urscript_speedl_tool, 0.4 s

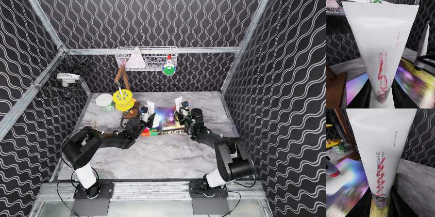R 100 706 541, -44 33 84, 89 0 46, 37. L -79 699 524, 48 12 87, 88 -1 -48, 37. Camera 867, -1 78 63, 100 1 0

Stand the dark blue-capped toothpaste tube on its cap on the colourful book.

speedl(in_tool([-0.044, -0.026, 0.012, 0.01, 0.12, 0.04]), a=5) # right
rq_move(255) # right
speedl(in_tool([0.001, 0.000, 0.001, 0.00, 0.00, 0.00]), a=5) # left
rq_move(255) # left
